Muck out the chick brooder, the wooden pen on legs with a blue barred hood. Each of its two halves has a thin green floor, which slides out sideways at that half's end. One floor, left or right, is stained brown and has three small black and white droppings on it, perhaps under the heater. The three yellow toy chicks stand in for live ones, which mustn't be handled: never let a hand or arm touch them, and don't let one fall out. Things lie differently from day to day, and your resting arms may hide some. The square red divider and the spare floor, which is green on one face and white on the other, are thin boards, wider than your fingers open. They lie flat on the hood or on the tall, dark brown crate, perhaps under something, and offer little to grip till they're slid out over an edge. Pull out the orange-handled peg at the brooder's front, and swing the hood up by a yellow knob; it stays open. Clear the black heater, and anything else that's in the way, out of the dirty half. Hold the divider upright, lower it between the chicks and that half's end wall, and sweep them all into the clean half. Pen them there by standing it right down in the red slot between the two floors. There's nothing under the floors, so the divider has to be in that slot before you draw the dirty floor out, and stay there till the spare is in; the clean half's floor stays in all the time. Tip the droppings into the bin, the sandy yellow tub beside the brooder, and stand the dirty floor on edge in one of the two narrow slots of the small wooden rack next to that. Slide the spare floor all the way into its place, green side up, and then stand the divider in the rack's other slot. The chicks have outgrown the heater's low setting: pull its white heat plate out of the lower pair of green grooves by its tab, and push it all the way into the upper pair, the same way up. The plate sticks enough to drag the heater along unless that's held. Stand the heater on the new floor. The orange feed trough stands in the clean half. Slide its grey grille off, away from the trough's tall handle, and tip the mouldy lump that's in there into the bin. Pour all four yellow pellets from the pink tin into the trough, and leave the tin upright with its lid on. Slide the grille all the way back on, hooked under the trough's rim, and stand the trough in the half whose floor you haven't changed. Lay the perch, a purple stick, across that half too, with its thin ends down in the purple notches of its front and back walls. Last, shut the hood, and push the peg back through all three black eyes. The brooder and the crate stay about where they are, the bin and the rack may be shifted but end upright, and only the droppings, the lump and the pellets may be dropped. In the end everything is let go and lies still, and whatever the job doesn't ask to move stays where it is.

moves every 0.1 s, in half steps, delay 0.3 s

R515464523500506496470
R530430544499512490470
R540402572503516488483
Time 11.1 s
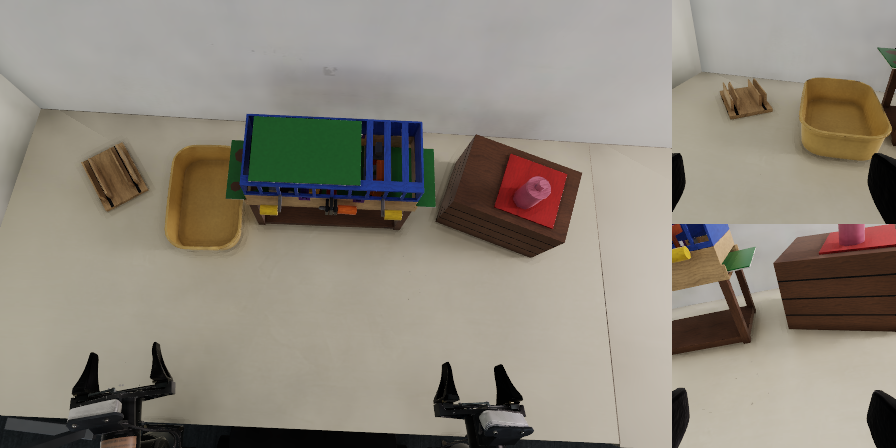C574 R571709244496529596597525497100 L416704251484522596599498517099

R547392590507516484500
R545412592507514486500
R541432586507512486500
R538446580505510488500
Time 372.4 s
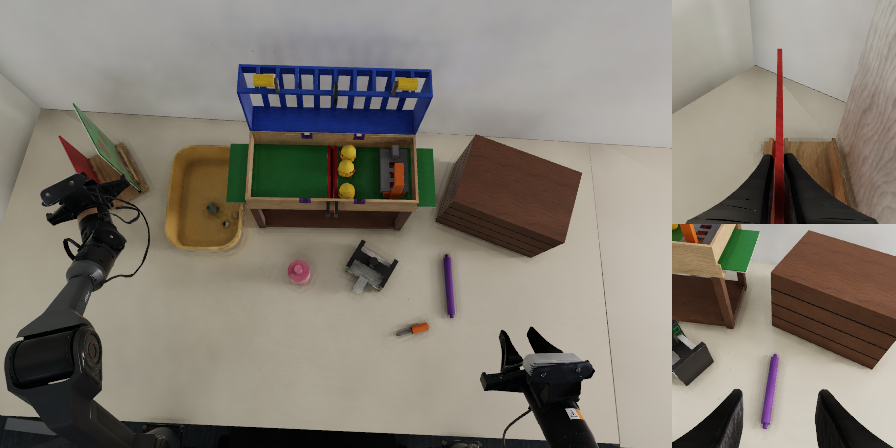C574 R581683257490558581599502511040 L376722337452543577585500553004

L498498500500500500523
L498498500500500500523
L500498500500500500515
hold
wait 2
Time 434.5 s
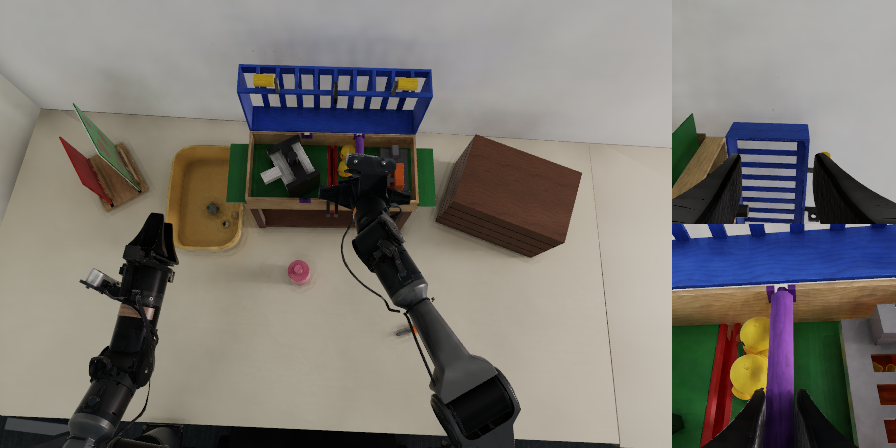C574 R520700332492567573599513499016 L438674302511505599500400505037

R498506500
R498506500
R498506500
R498506500
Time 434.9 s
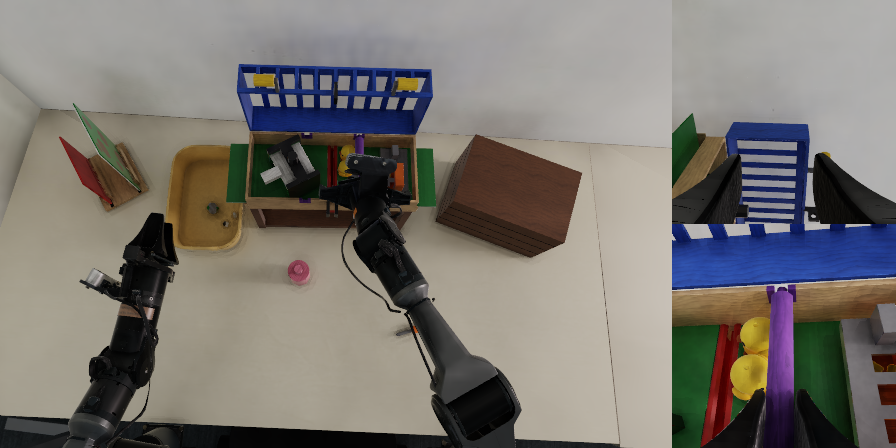C574 R520700332491567574599514499016 L438674302511505599500400505037

R500504500
hold
hold
R500504498
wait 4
R502498500 L519490521
R502494500 L536480542
R500492498 L547476552
R500492498 L551476555
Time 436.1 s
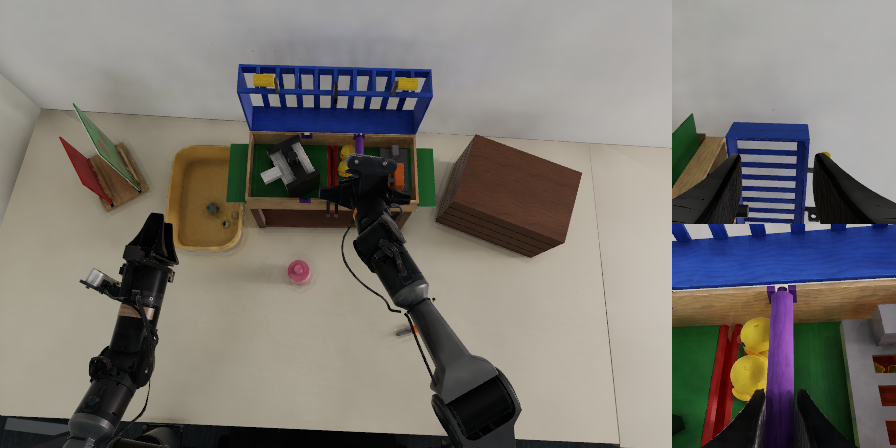C574 R520700332491567574599514499016 L438674302511505599501400505037

R502492500 L553478557500500498500
R502492500 L551478553
R502492500500500498514 L553478555
R500492500502500500508 L555476557
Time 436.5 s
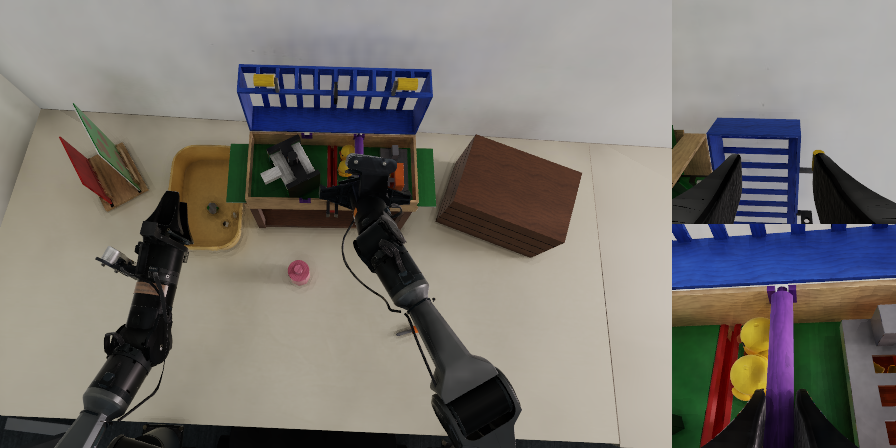C574 R520700332491567574599514499016 L446670311511504599501400504037

R500492502502500500505 L555478553
R498460500506500502500 L555478553
R500446496506500502500 L557478555
R500438492506500502500 L555478553
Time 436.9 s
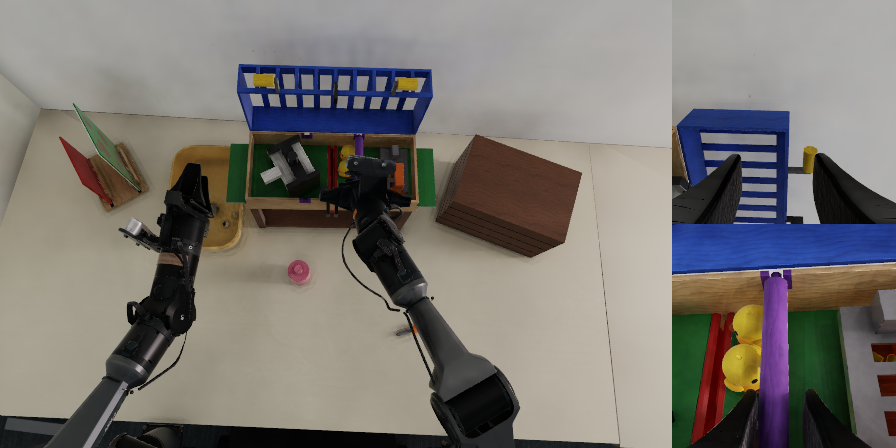C574 R521703331493570571599512498024 L454665321511504599500400504037

R501418482508496502500 L555478553
R502400472508496502500 L557478555
R504396468508494504500 L557480551
R510424461506484500513 L559478553
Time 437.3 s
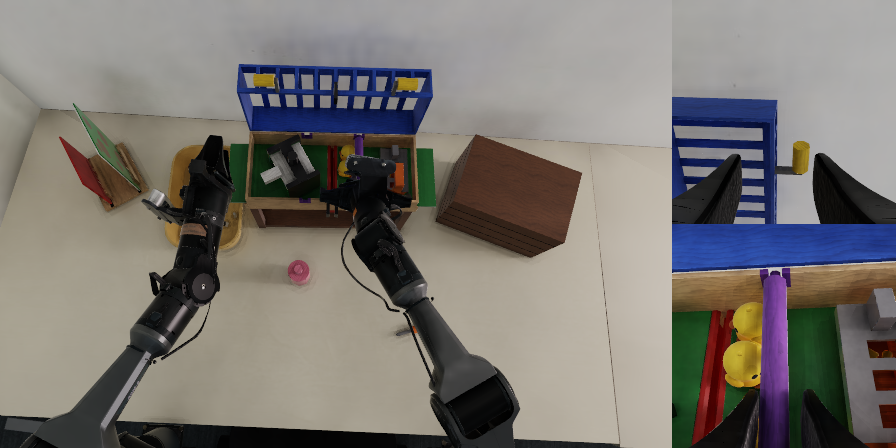C574 R521701330494571570599511498023 L463661331511504599500400504037

R516456459504476494513 L561476555500502500500
R520480461502472492507 L557478551
R526498463501466490500 L540488530
R528506460501460490500 L523496511
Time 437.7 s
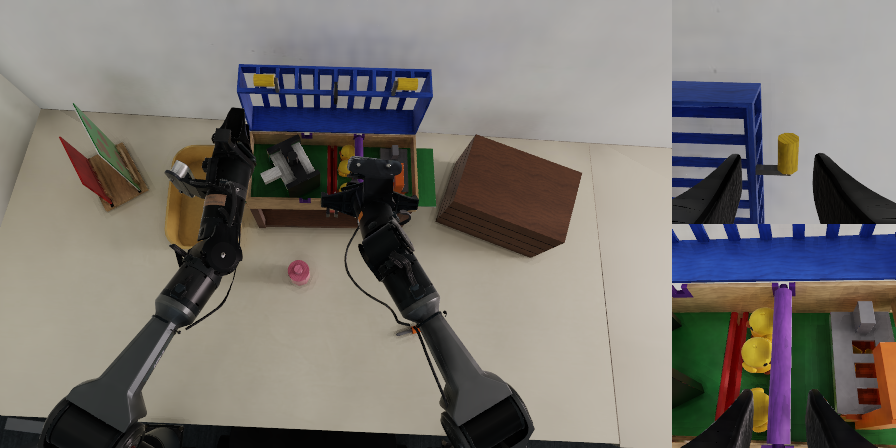C574 R521691324490571569599510503032 L471657341510503599500400504037

R530508456503456488500 L514500499
R530510456503454488500 L510498497
R530510456503454486500 L510498497
R532512458503454486500 L512498495
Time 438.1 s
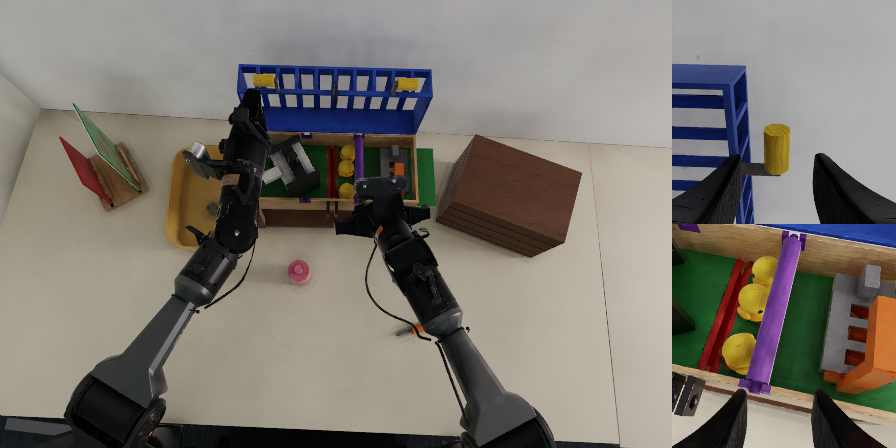C574 R526696315483577562597504522035 L476656346510503599500400503037

R532512458503456486500 L510498495
R534514458503456486500 L506498498
R534518456501456486500
R535520452499456484500
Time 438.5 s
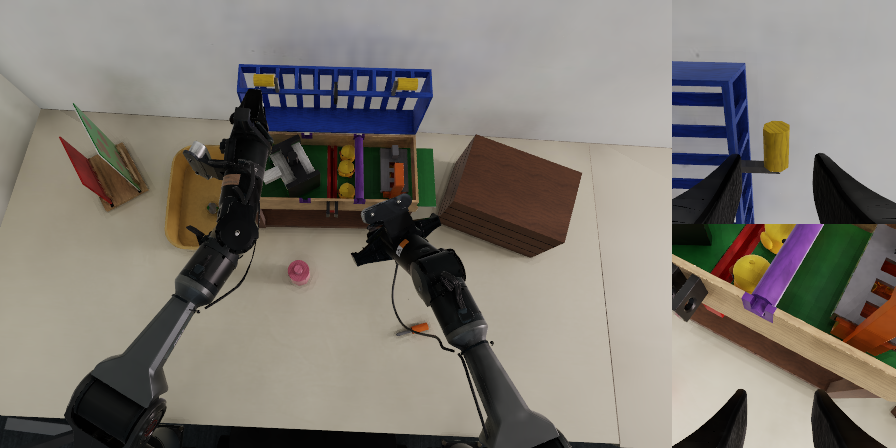C574 R531703306473582550586497550035 L477656346511504599500400504037

R535524452497456484500
R535524450497456484500
R535524450497456484500
R535526450497456484500
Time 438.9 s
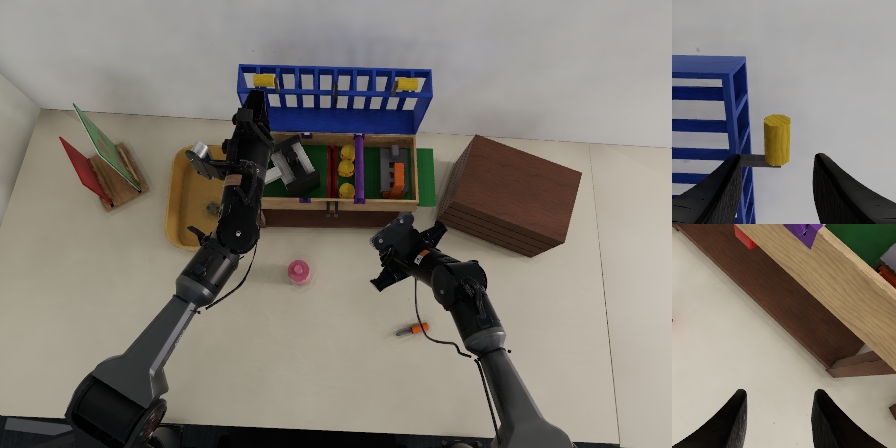C574 R536709299469586541572494569035 L478656346511504599500400504037

R535526450497456482500
R537528450497456482500
R537528450497456482500
R539530450497456482500
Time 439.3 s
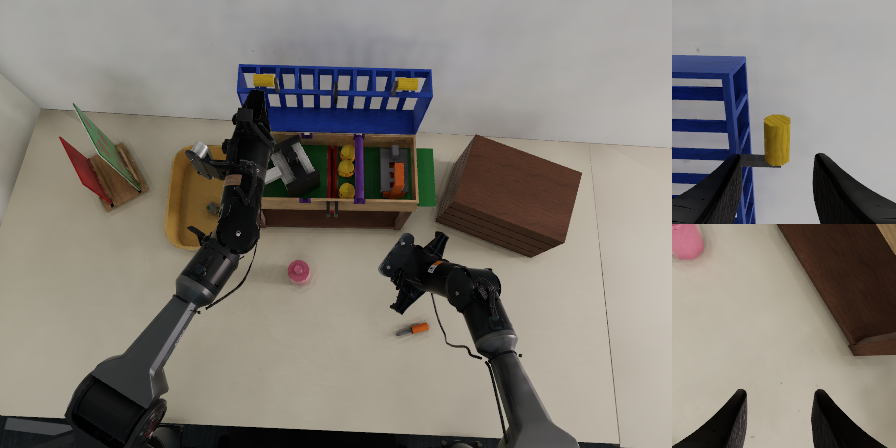C574 R542716289468591526549492587035 L478656346511504599500400504037

R539532452497456482500
R541532450497456480500
R541534450497456480500
R543536450495456480500
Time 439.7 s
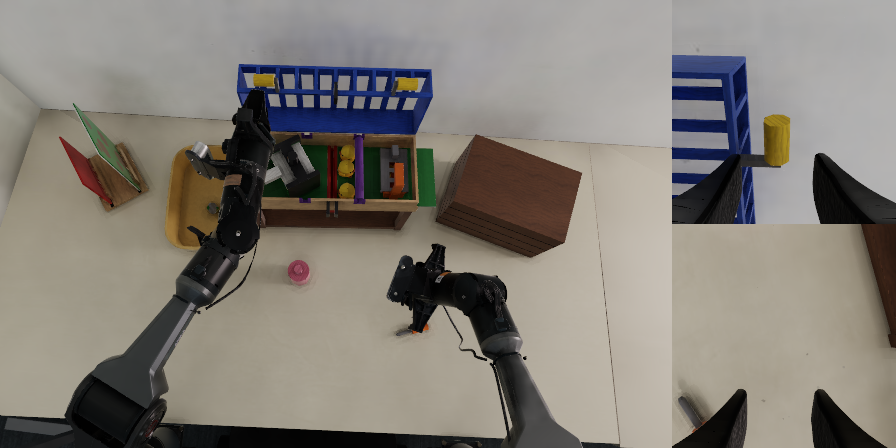C574 R546722282470594515528493596035 L478656346511504599500400504037

R532520468499470486500
R531518472499472486500
R529520472497474486500
R528522470497472486500
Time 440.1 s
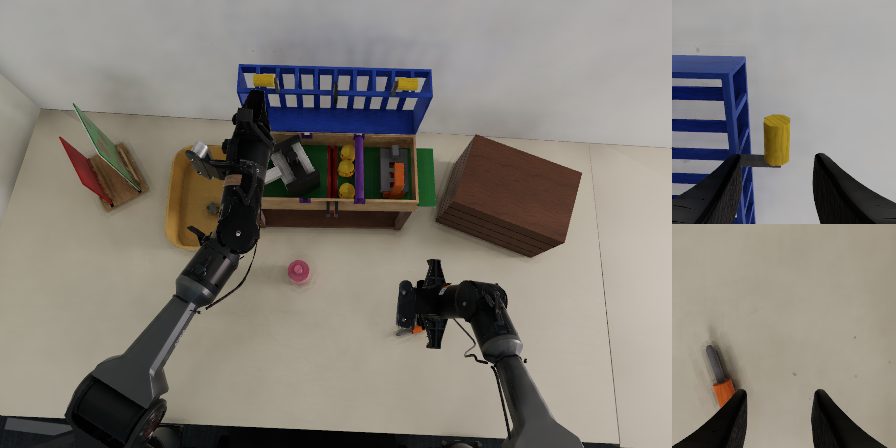C574 R551729273476597505503496600036 L478656346511504599500400504037

R523514479499482490500
R519512483500484492500
R517512485500486492500
R517510487500486492500
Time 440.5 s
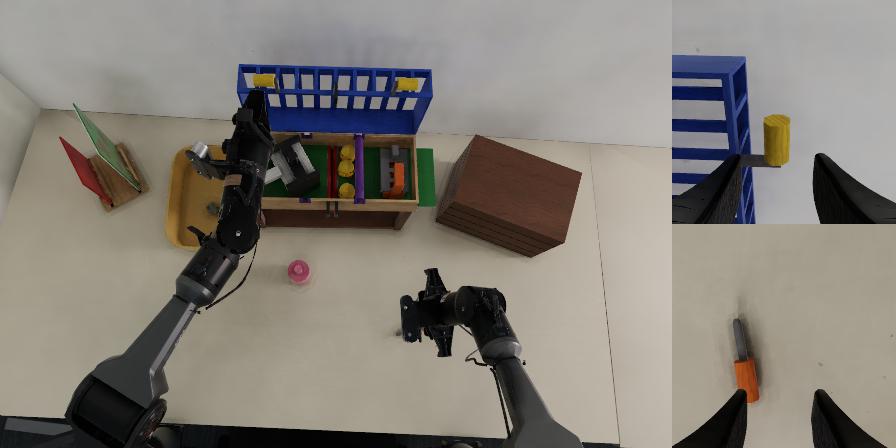C574 R554732269482598500488498599036 L478656346511504599500400504037

R517510489500486492500
R515510489502488494500
R513512489502488494500
R513512489502488494500
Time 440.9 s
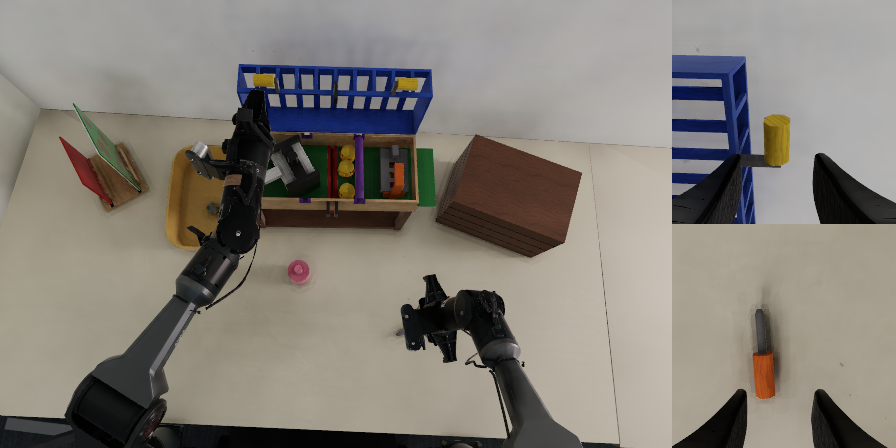C574 R556734266485599496480501598036 L478656346511504599500400504037

R512508497504490494500
R510504503504494494500
R508500506504496496500
R506500508
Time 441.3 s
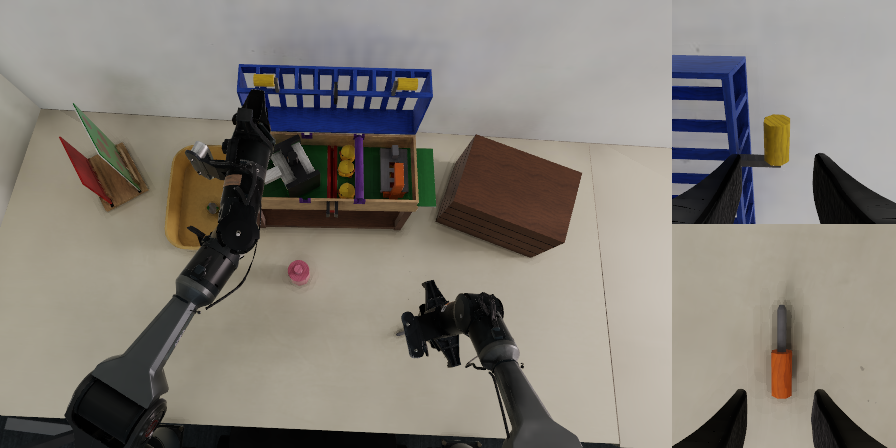C574 R557736263487599493475503597036 L478656346511504599500400504037

R507500510
R505500510
R504500508
R502498506
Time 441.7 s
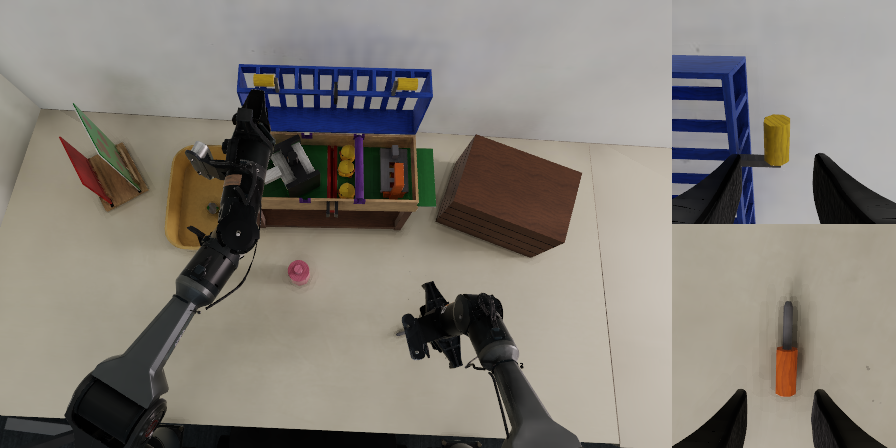C574 R557736263488599493474504596036 L478656346511504599500400504037

hold
hold
hold
hold
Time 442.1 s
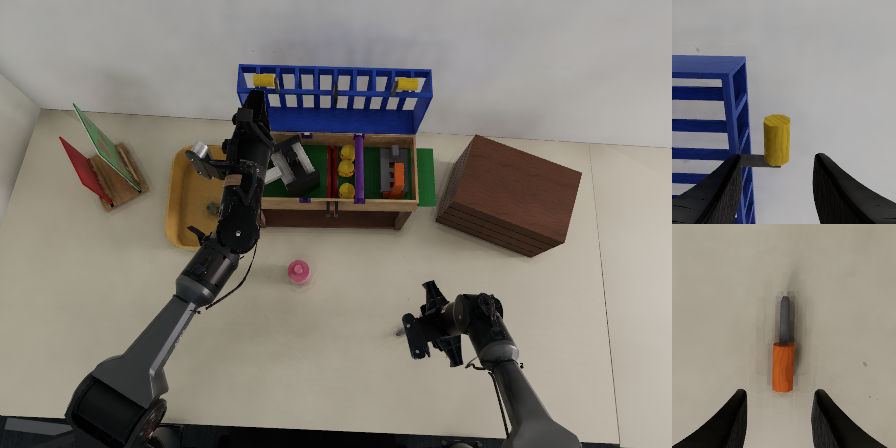C574 R558736264489599494473503596036 L478656346511504599500400504037

R498520500 L501500516
R496536500 L504500530
R496544500500502500500 L506504536
R496538498 L502516532
R496532496 L502518530
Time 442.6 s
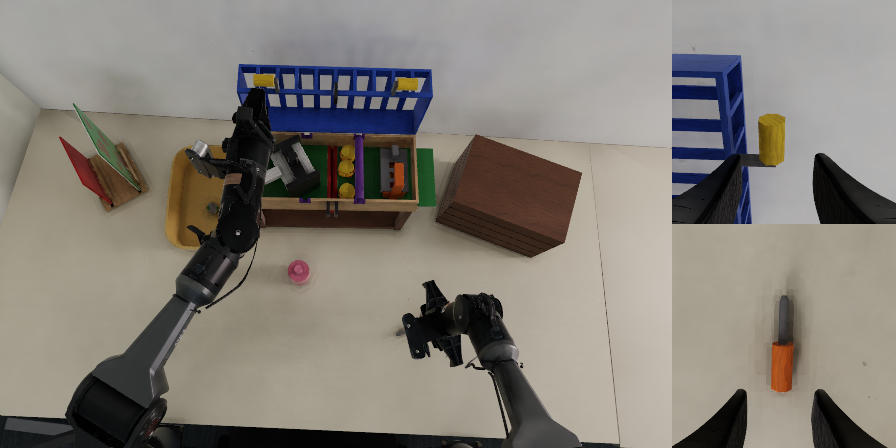C574 R558738264489599495473502596036 L478654347512502599499400502037

R494528494 L502516528
R494526492 L503514526
R494524492 L501516524
R494522494 L501516524496500500500
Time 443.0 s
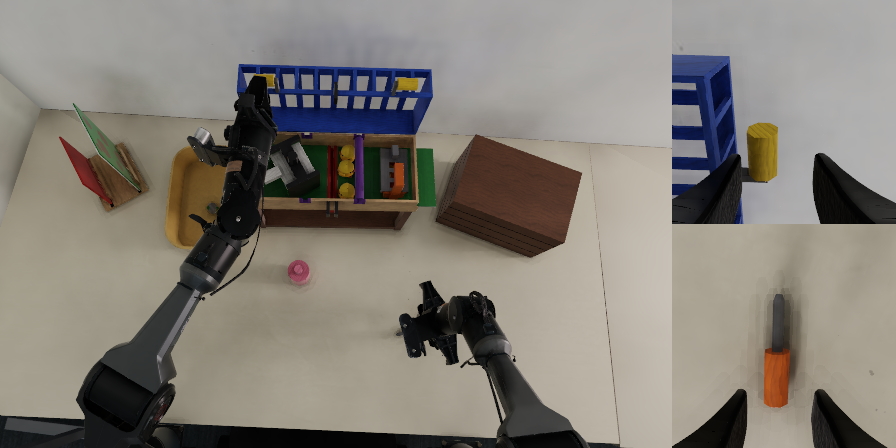C574 R558743264490599496473501596036 L479654351512502599499400502037

R494522494 L501514522
R494522494 L501514522
R496516494 L503514516
R496510494 L501512512
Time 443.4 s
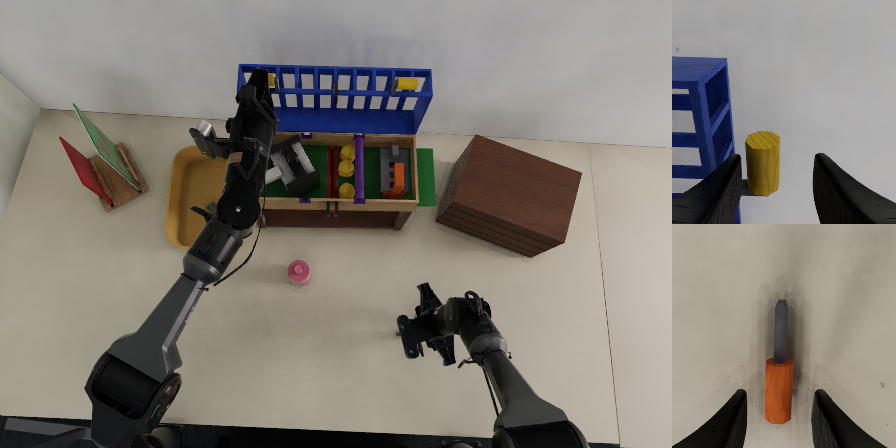C574 R558746264490599495473502596036 L479654355512503599499400503037

R496506494 L500512508
R496504492 L500514506
R498504492 L500514506
R498504492 L500514506
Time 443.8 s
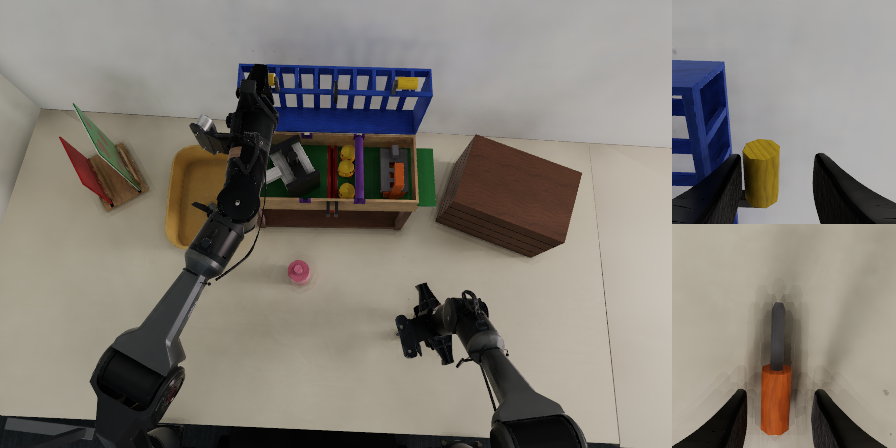C574 R557748264490599496473501596036 L479654356511503599499400503037

R498504494 L500512504
R498502496 L500508502
hold
hold
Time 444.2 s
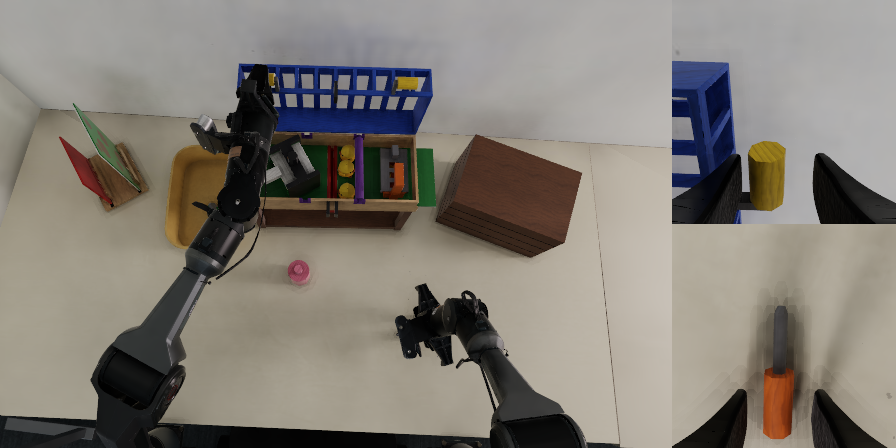C574 R557749264490599495473502596036 L479656357511504599499400504037

hold
R500500500500500500495 L500502500498500502495
R500500500502500500495 L500502500498500502495
R500500500500500500491 L500502500500500502491
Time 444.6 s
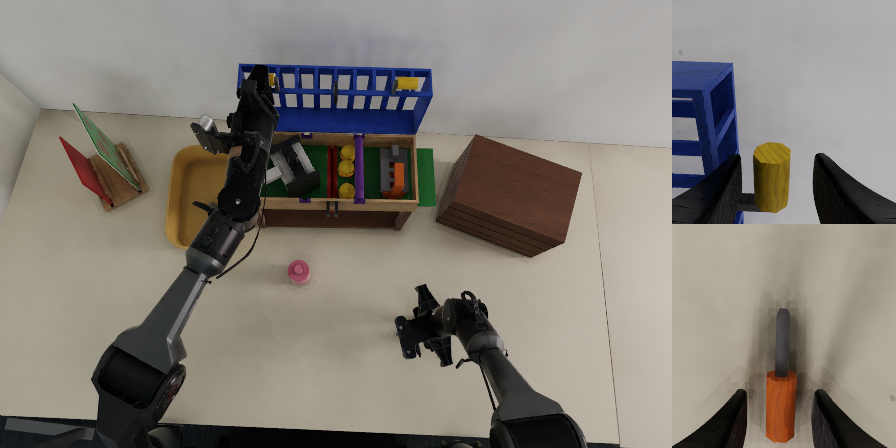C574 R557749263489599495474502596036 L479656357511504599499400504037

R500500500500500500491 L500500500500500500491
R500498502502500500491 L500500500500500498491
R500498504502500500491 L500500500500500500491
R500498502502500500491 L500498500500500500491
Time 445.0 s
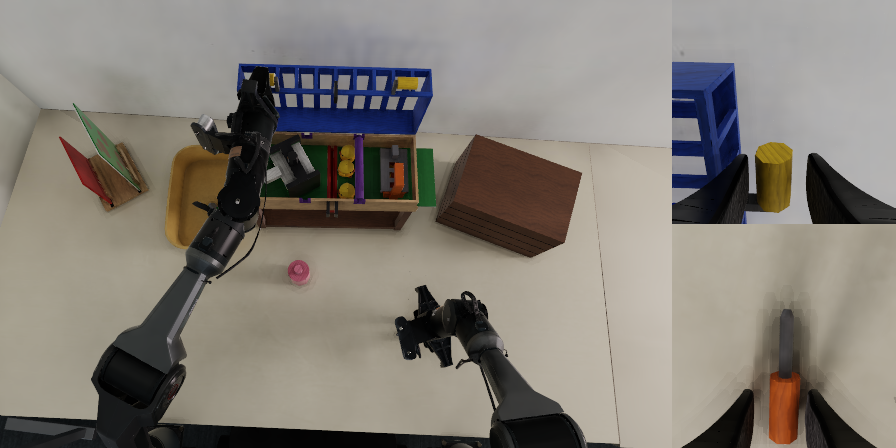C574 R557749263489599494474503596026 L479656357511504599499400504028

R500498500500500500492 L500496498500500500491
R500498500500500500493 L500494498500500500491
R500498500500500500495 L500496498500500500495
R500500502500500500495 L500496498500500500495
